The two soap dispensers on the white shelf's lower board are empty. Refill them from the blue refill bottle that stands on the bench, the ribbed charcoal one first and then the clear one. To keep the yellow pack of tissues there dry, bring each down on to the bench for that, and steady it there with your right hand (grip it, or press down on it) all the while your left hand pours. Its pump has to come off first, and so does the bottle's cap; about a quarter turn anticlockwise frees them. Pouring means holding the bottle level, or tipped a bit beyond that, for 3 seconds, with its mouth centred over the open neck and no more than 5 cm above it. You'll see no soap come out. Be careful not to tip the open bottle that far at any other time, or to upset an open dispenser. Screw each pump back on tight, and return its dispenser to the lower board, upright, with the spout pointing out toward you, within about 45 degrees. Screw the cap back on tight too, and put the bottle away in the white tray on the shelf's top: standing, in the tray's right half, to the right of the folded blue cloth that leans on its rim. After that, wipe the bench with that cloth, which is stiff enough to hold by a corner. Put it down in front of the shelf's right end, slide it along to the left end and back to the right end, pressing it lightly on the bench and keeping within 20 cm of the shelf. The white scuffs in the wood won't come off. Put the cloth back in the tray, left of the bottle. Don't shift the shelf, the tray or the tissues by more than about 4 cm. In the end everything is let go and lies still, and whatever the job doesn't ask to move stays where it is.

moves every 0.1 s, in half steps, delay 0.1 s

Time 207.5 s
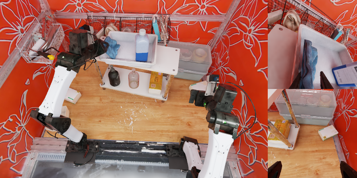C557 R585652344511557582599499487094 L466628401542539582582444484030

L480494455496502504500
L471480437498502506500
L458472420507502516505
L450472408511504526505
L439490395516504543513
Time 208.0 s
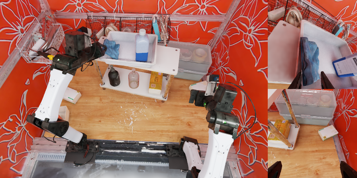C557 R585652344511557582599499487094 L463627393542542581584448484033

L431510387517504557510
L427532379517504567519
L428540375515506569514
L439538389515506559516
L448532404512506550510
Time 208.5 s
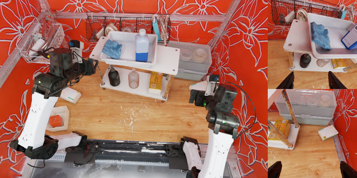C557 R585652344511557582599499487094 L451628369532544584595480475059

L467522435509506534508
L480518459505504522500
L489510478503502512500
L494512494498500508500
L494508498
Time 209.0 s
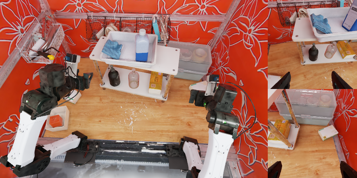C557 R585652344511557582599499487094 L447630357528543586595498469069

L496504498
L496504498
L496504498
L498502498
hold
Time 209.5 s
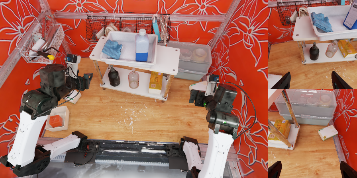C557 R585652344511557582599499487094 L446631357527544586595500470069

hold
hold
hold
hold
hold
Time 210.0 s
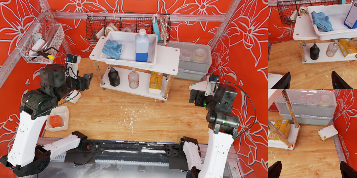C557 R585652344511557582599499487094 L446631357527544586595500470069

hold
hold
hold
hold
hold
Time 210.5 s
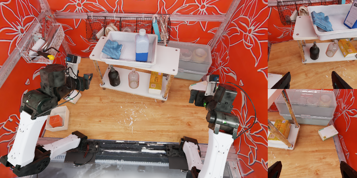C557 R585652344511557582599499487094 L446631357527544586595500470069

hold
hold
hold
hold
hold
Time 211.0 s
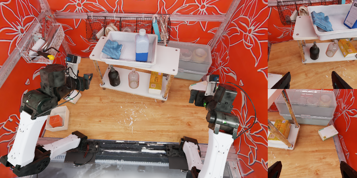C557 R585652344511557582599499487094 L446631357527544586595500470069

done
